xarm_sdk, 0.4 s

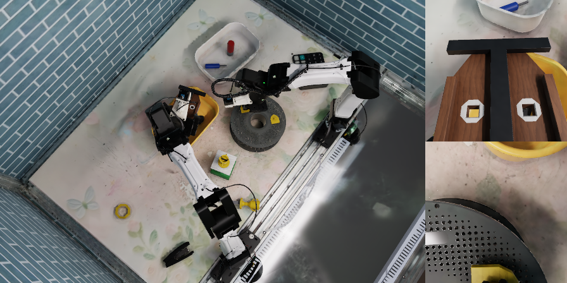R 288 -123 94, 22 23 -95, 76 -65 2, 7. L 427 46 164, 27 -67 -69, -94 -34 -4, 84. Camera 72 344 1417, 17 -21 -96, -79 -62 0
right.set_servo_cartesian([288.2, -122.9, 94.3, 178.9, -18.8, 49.6])
right.set_gripper_position(64)
left.set_servo_cartesian([426.6, 46.1, 163.9, -176.7, -46.2, -72.4])
left.set_gripper_position(762)

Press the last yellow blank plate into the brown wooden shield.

right.set_servo_cartesian([287.6, -118.9, 88.5, 179.7, -19.9, 49.9])
right.set_gripper_position(0)
left.set_gripper_position(387)
